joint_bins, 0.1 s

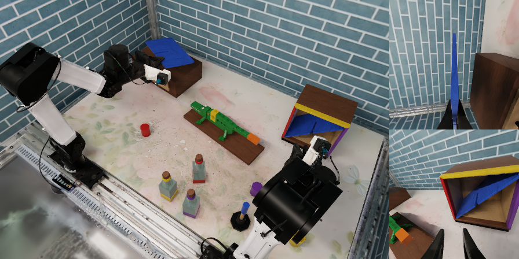R joints -14 99 23 68 -39 6, 397 -296 141, 90 42 -11, 39 -90 -20, 26. L joints -2 85 33 44 9 89, 432 261 204, 97 -20 -15, -15 -1 -99, 5. Camera -164 -296 817, 51 35 -78, 57 -82 0

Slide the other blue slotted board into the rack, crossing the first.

131 120 125 124 121 103 73 125 127 125 134 145 128 0
